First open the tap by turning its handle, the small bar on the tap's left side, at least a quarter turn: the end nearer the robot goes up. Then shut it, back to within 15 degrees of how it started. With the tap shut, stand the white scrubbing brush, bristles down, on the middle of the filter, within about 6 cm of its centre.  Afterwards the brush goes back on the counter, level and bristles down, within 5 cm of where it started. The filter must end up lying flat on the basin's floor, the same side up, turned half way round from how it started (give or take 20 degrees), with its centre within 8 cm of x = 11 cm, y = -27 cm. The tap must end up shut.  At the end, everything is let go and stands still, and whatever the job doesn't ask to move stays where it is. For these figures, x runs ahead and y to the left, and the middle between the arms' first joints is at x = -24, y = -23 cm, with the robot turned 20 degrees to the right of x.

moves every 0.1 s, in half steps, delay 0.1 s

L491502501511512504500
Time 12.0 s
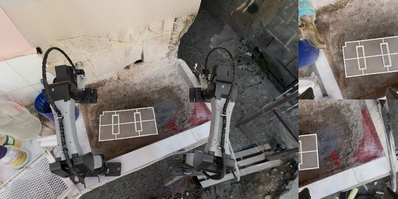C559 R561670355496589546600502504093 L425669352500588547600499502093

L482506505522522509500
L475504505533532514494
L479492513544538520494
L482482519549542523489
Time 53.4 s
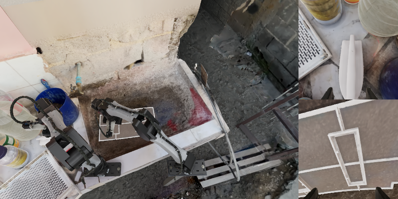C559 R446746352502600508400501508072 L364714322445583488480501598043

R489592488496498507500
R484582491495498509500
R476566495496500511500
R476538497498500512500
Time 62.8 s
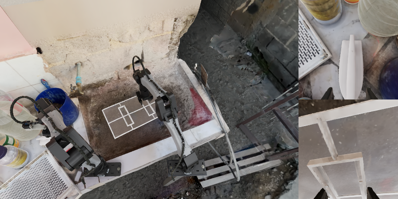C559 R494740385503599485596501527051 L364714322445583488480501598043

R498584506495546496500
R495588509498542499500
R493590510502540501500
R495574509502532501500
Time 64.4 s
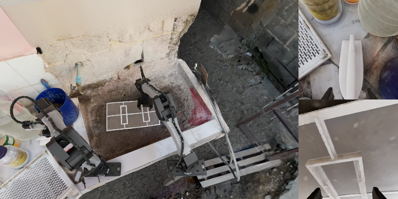C559 R493762385499598482600500494065 L364714322445583488480501598043

R503398503
R505376497
R509400490
R511432485
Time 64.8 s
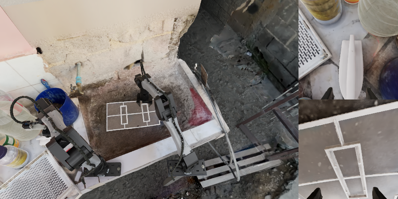C559 R492752388498599484600501493065 L364714322445583488480501598043

R513462479495500496500
R510466486
R506466494
R506466495
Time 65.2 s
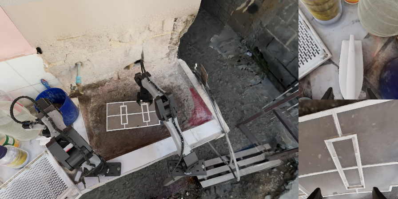C559 R493749386499598482600499493065 L364714322445583488480501598043

R503466497
R502470501
R499478502
R499492502
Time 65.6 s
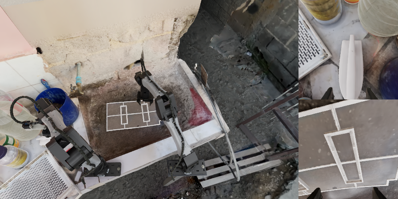C559 R494745385499598482600500493065 L364714322445583488480501598043

R500504500
R500508500
R500508500
R500508500
R500508500
R500508500
R500508500
R500508500
R500508500
R500508500
R500508500
R500506500
R500506500
R501506498
R501506498
R501506498
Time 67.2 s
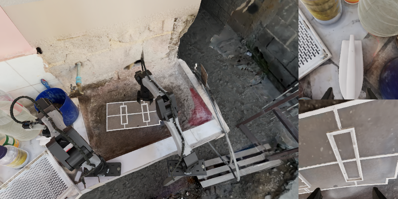C559 R493744386499598483600500493065 L364714322445583488480501598043

hold
hold
hold
hold
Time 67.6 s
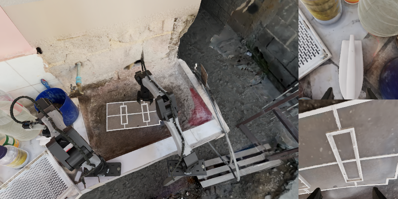C559 R493745386499598483600500493065 L364714322445583488480501598043

hold
hold
hold
hold
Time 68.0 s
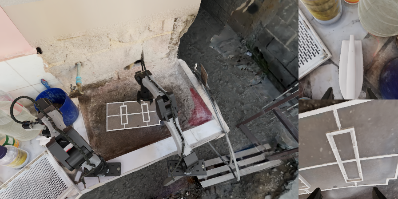C559 R493745386499598483600500493065 L364714322445583488480501598043

hold
hold
hold
hold
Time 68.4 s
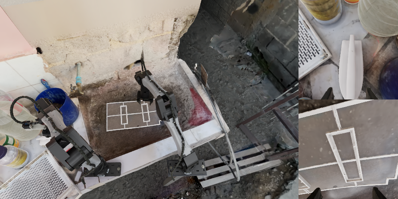C559 R493745386499598483600500493065 L364714322445583488480501598043

done
